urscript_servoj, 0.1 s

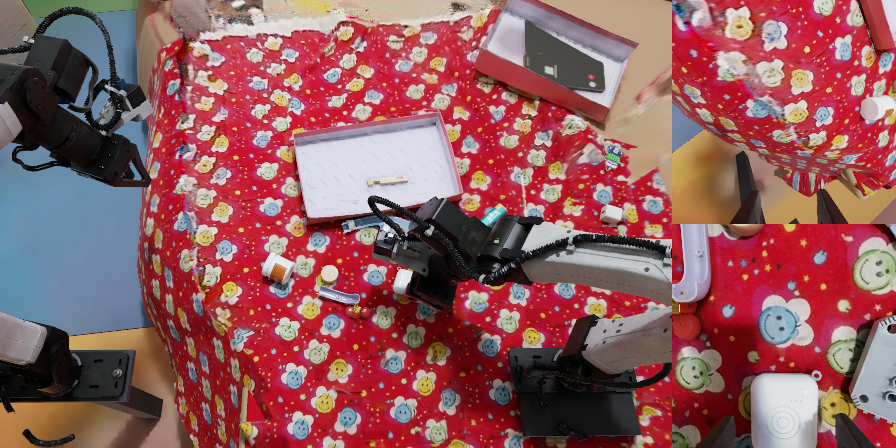R joints 57 79 40 -28 -5 -12, 145 -156 42, 13 37 -92, 94 -33 0, 59. L joints -13 87 77 -73 23 11, 266 280 178, 3 -40 -91, -44 -83 35, 34. Camera -152 -13 894, 43 -2 -90, -1 -100 1
servoj([0.9976, 1.3821, 0.6969, -0.4891, -0.0938, -0.2180]) # right
rq_move(95) # right
servoj([-0.2297, 1.5194, 1.3514, -1.2678, 0.3937, 0.1930]) # left
rq_move(162) # left

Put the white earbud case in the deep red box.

servoj([0.9978, 1.4056, 0.6358, -0.3977, -0.0949, -0.2203]) # right
rq_move(92) # right
rq_move(159) # left
